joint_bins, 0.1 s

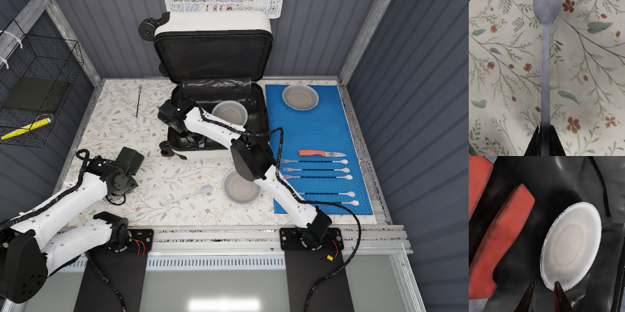R joints 53 149 138 -74 47 11, 412 29 76, 61 -39 -68, 38 -61 69, 19. L joints -20 54 26 -54 -29 -61, 157 336 52, 28 43 -86, 70 -70 -12, 9. Camera -179 -47 827, 52 -1 -86, -1 -100 1

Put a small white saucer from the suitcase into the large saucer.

128 129 128 128 128 129 53 128 128 128 128 128 128 0
